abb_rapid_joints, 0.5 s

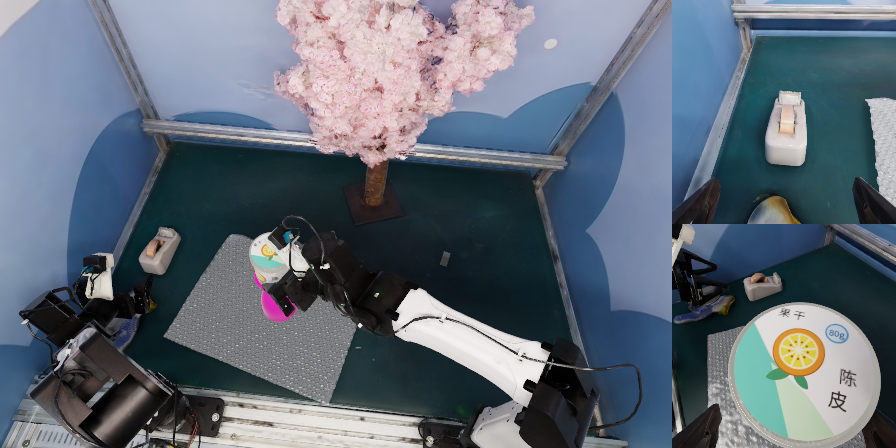R joints 60 89 72 -17 0 0, 239 100 230, 42 71 -57, 86 -51 -1, 94. L joints 61 69 18 11 53 33, 246 462 99, 92 0 -39, 0 -100 1, 95. Camera -93 -13 896, 56 3 -83, 10 -99 3
T_ROB_R: MoveAbsJ [60.0,89.4,71.8,-17.2,-0.1,0.2], vmax, fine, tool0;
T_ROB_R: g_MoveTo 94.5;
T_ROB_L: MoveAbsJ [60.7,68.7,17.7,10.5,52.6,33.3], vmax, fine, tool0;
T_ROB_L: g_MoveTo 94.9;

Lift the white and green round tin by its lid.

T_ROB_R: MoveAbsJ [59.7,78.1,70.9,-27.7,-0.8,-0.1], vmax, fine, tool0;
T_ROB_R: g_MoveTo 95.3;
T_ROB_L: g_MoveTo 95.2;
